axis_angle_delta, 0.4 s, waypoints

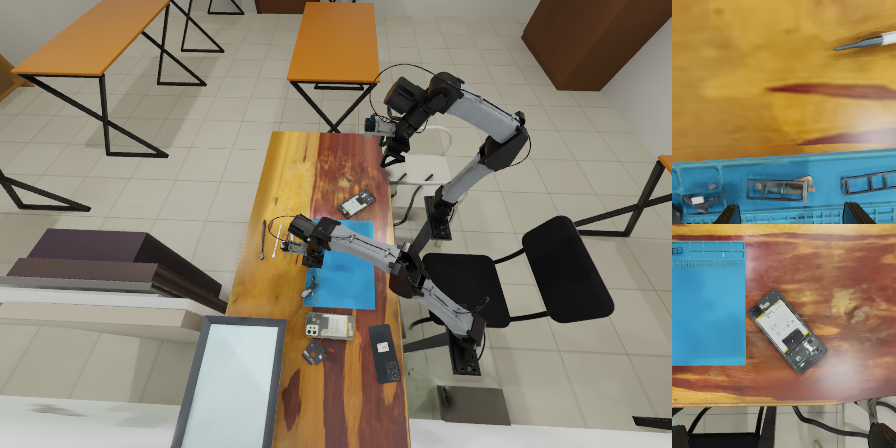R 273 -277 307, 43 -1 -90, -1 -100 0, 92. L 507 -6 45, 25 -2 -97, -5 -100 1, 53. Camera 399 325 881, 2 -50 -87, -100 -5 0

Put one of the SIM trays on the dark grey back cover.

left position: -0.5 0.7 -3.2; rotation: 0.23 0.72 -0.66 4.6; gripper: 5.2
